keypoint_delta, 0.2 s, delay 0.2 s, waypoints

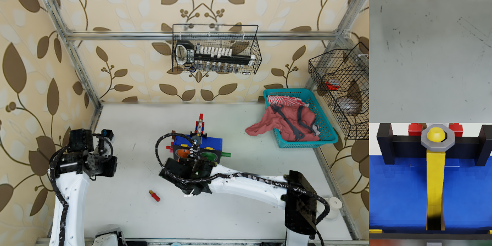R 32 698 411, 13 51 85, 99 0 -15, 8. L -274 680 364, 7 89 46, 99 0 -15, 27. Camera 893, -1 78 63, 100 2 0

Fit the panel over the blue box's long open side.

R501500500490500502513500498 L501499499504501500495500502
